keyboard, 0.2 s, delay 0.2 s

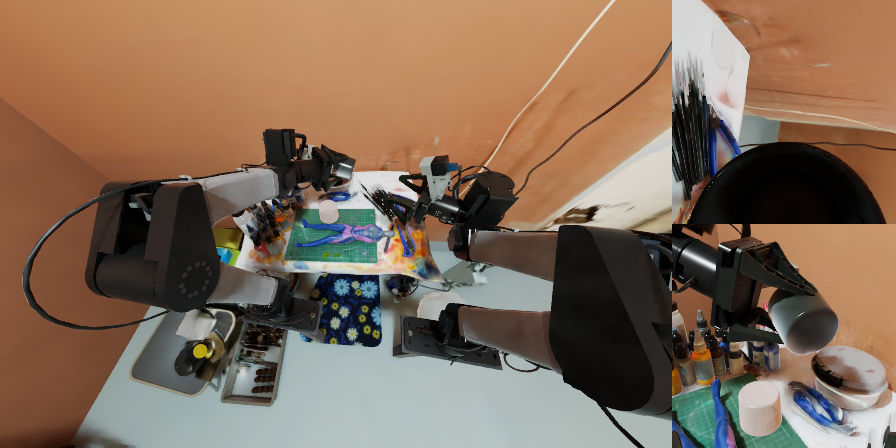R 122 348 353, -82 1 57, 57 1 82, 92. L -15 350 463, 78 34 52, 33 -94 12, 64. Camera 548, -7 80 59, 100 9 0

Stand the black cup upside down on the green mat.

L> d5 r2 s5 i1 e2 l3 x5
